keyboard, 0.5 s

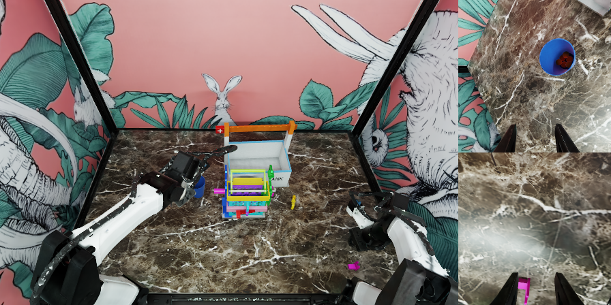R 425 819 319, -5 98 20, 98 0 21, 38. L -154 713 460, -13 79 59, 64 52 -56, 38. Camera 887, 1 76 64, 100 -1 0

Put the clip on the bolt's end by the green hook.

R> d2 r7 s27 k5 e5 l1
